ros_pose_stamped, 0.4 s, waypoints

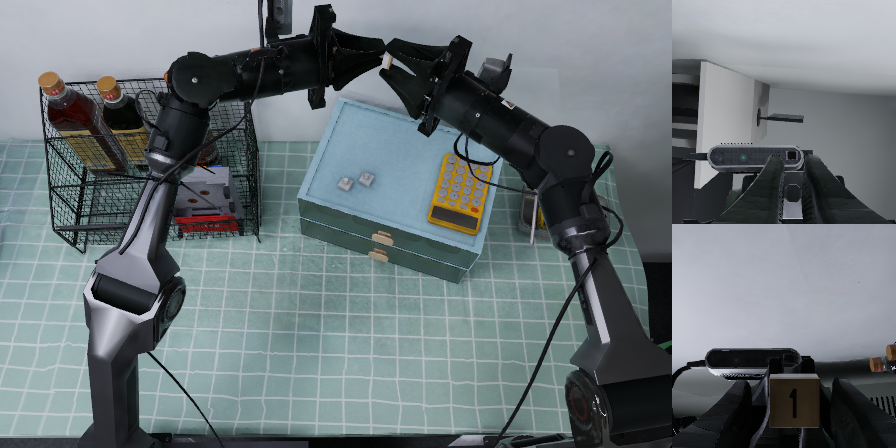R 443 -77 465, 61 79 2, -7 8 -99, 33. L 457 -51 466, 32 -94 -10, 7 -8 99, 7. Camera -1 1 937, 43 -1 -90, 0 -100 1
right_pose: {position: {x: 0.4431, y: -0.0774, z: 0.4655}, orientation: {x: -0.649, y: 0.260, z: -0.198, w: 0.687}}
right_gripper: {position: 0.0329}
left_pose: {position: {x: 0.4567, y: -0.0513, z: 0.4657}, orientation: {x: 0.730, y: 0.133, z: 0.097, w: 0.664}}
left_gripper: {position: 0.0066}

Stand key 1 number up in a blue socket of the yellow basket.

right_pose: {position: {x: 0.4431, y: -0.0774, z: 0.4657}, orientation: {x: -0.649, y: 0.260, z: -0.198, w: 0.687}}
right_gripper: {position: 0.0107}
left_pose: {position: {x: 0.4562, y: -0.0510, z: 0.4664}, orientation: {x: 0.729, y: 0.133, z: 0.098, w: 0.664}}
left_gripper: {position: 0.0018}
